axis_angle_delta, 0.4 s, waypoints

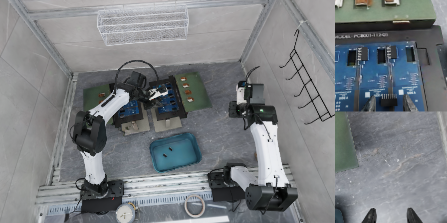R 268 -336 244, 55 -6 -83, -10 -99 1, 32. L 386 -1 143, 6 -71 -70, -100 -9 1, 31. Camera -112 -12 973, 47 -2 -88, -8 -100 -1

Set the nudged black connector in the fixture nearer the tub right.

right position: 0.0 0.0 0.0; gripper: 3.3
left position: 0.0 0.2 -1.4; rotation: 0.60 0.56 0.57 0.8; gripper: 3.1
